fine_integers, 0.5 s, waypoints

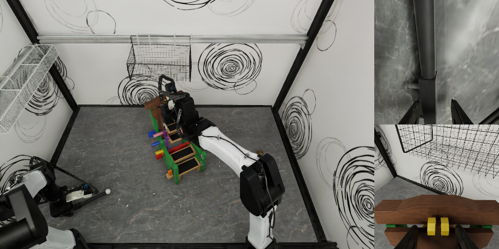R 483 15 287, 83 45 -33, 48 -88 0, 46. L 160 402 24, -7 -5 -100, -87 -48 9, 41. Camera -125 -53 897, 64 -1 -77, -1 -100 1
48325,1520,28733,-22843,-5763,-16135,4592,16036,40215,2423,26329,-15528,-545,4075

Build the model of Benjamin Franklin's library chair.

45297,-598,30918,-22771,-5541,-16428,4638,16584,40637,1860,26475,-15667,-390,4172
